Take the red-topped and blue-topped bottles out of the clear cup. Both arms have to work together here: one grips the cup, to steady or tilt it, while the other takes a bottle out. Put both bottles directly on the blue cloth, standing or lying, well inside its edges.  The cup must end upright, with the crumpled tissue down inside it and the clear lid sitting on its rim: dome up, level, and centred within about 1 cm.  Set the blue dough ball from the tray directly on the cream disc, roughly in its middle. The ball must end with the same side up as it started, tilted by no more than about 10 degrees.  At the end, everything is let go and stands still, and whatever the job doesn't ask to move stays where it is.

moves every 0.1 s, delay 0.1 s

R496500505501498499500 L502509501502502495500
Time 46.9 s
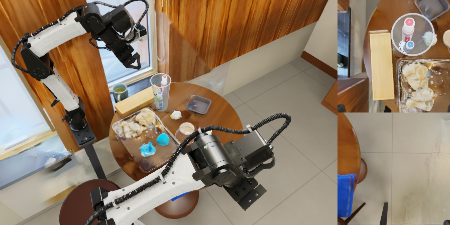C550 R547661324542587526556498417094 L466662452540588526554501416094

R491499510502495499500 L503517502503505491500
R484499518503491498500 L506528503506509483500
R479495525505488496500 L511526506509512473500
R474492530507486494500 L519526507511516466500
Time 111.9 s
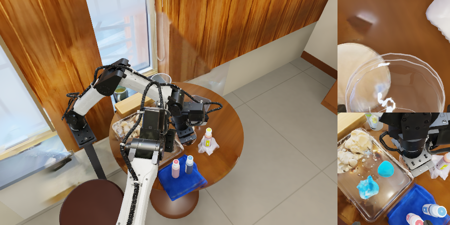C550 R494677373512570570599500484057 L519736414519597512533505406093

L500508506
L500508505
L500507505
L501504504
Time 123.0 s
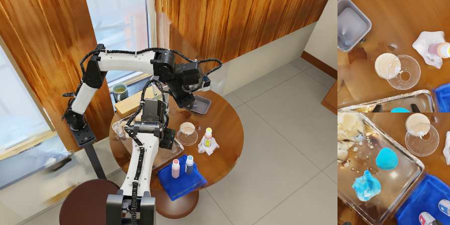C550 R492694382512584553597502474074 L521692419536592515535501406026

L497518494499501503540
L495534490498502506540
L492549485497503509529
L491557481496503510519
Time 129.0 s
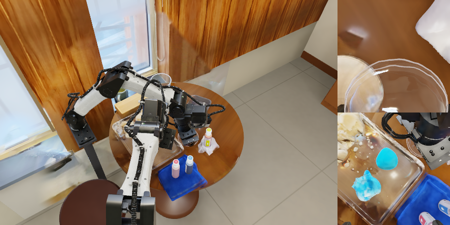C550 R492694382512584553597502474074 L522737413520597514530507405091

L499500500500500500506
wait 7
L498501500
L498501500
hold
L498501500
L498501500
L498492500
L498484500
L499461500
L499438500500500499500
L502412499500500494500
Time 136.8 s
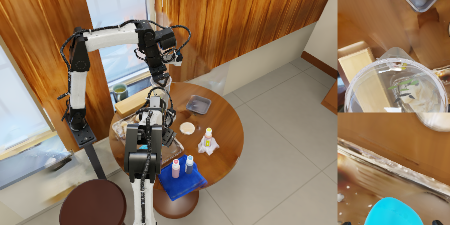C550 R494734407517595526585499448074 L492692458520598507530500405091

hold
hold
hold
R500499500500500500495 L499500500500500501514
R500499500500500499495
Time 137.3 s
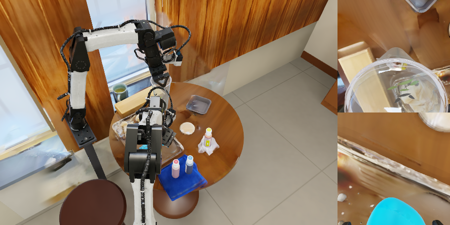C550 R494734407517595526586499448073 L492692458520598507530501405091

R500499500500500499494
R500499500500500500494
R500499500500500500494
R500499500500500500494
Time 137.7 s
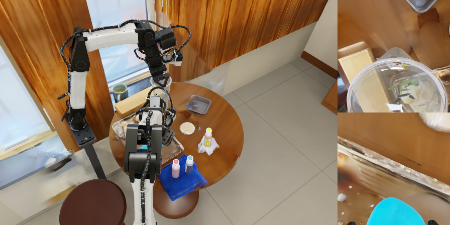C550 R494734407517595526586499448064 L492692458520598507530501405093

R500499500500500499494
R500499500500500500494
R500499500500500500494
R500499500500500500494
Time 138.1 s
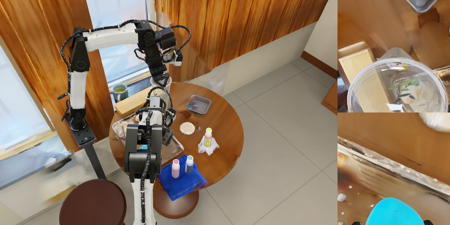C550 R494734407517595526586499448056 L492692458520598507530501405093

R500499500500500500494
R500499500500500500494
R500499500500500500494
R500499500500500500494
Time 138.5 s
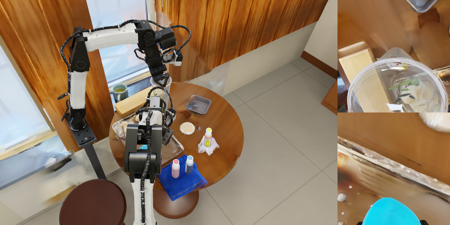C550 R494734407517595526586499448048 L492692458520598507530501405093

R500499500500500500494
R500499500500500500494
R500499500500500500494
R500499500500500500494
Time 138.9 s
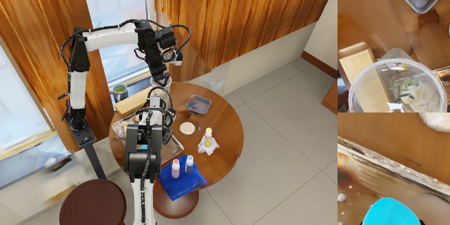C550 R494734407517595526586499448044 L492692458520598507530501405093

R500499500500500500495
R500499500500500500495
R500499500500500500507
hold
hold
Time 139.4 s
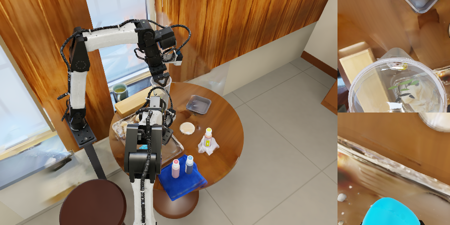C550 R494734407517595526586499448043 L492692458520598507530501405093

hold
R500489500
R500479500
R505460504 L500497500
R509443506 L500493500
R526450517 L499486499
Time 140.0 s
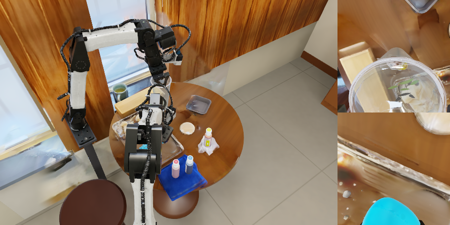C550 R494729408517595525586499448044 L492691458520598507530501405093

R542466524 L498483499
R553487528 L489476496500499498500
R555511528494499501500 L480470493501499496500
R545531523492497501500 L467466488503499491500
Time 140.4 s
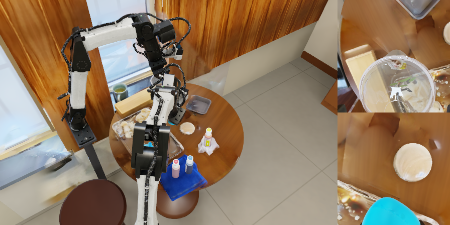C550 R509714420519593532584501446044 L492685458523597508530501405093

R537537521493496502500 L458457484505498485500
R519539511495496502500 L455458484505498482500
R506539506497496502500 L463462487506497481500
R497533501498497502500 L477474492505497484500
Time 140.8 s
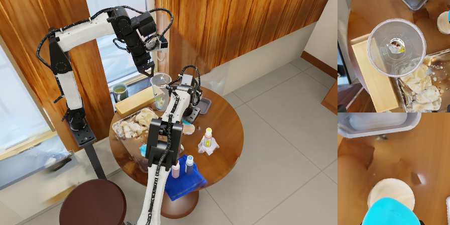C550 R523725425519595525584498446044 L476670453535593513531501405093

R496530504 L486483495504498486500
R497526506 L496491499502498490500
R498525506 L502496501501498493500
R498521506 L507497502501498494500
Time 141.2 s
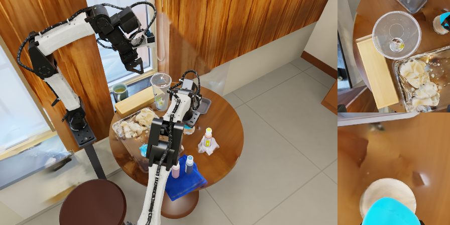C550 R522730425518595525585498447044 L471667451541590515531502405093

R497517505 L507498501501498494500
R496514505 L507498502501498494500
R497514504 L506498502501498494500
R497513503 L505497502501498495500
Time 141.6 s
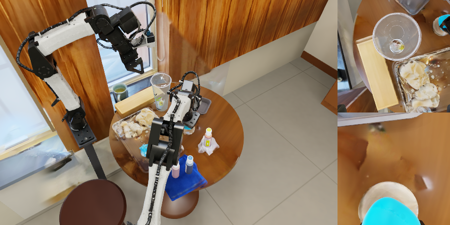C550 R522731425518595525585498447044 L472667451542589515532502405093

R497513503 L504495501501499496500
R497512502 L502496501500499497500
R498509502
R499503501
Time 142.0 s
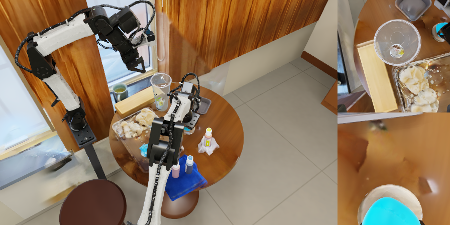C550 R522734426517595526585499448044 L473666452546587517533501406093

hold
hold
hold
hold
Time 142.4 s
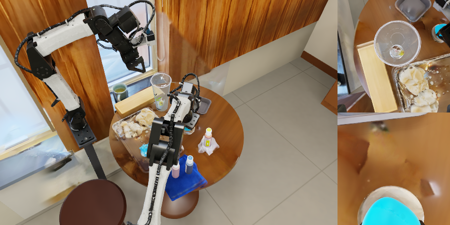C550 R522734426517595526585499448044 L473666452546587517533501406093

hold
R500501499500500500531
R500501499500500500531
R500500499500500500519
R500498501
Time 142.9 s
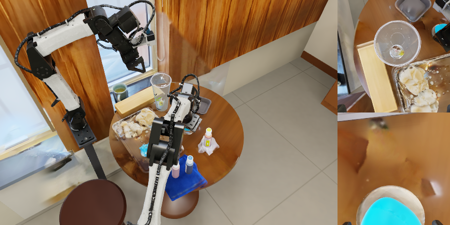C550 R522735426517595526585499448074 L473666452546587517533501406093

R500497501
R500497501
R501497501
R501497501
R498487498
R496477495
R492456483501499499500
R487435472502498499500
R481421457505495498500
R477416449509492496500
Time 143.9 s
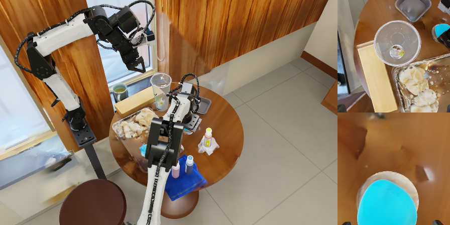C550 R520729421517595526586499448074 L473666452546587517533501406093

R475423443510490496500
R476431447511488496500
R477437451512488496500
R477440451512488496500
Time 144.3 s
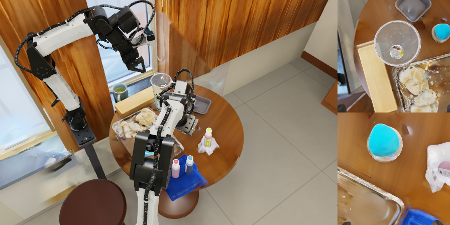C550 R513705400517592535590500457074 L473666452546587517533501406093

R476440450512488496500
R476439448512487496500
R476445446510488496500
R476453445507489497500
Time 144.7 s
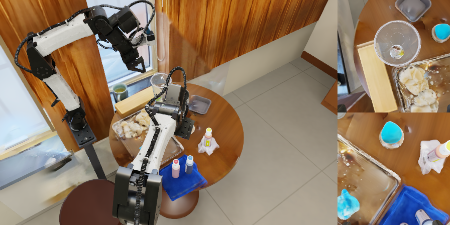C550 R507685386517585550594501467074 L473666452546587517533501406093

R479467454503490498500
R483478462501492499500
R488491474498494500500
R491498483498496501500
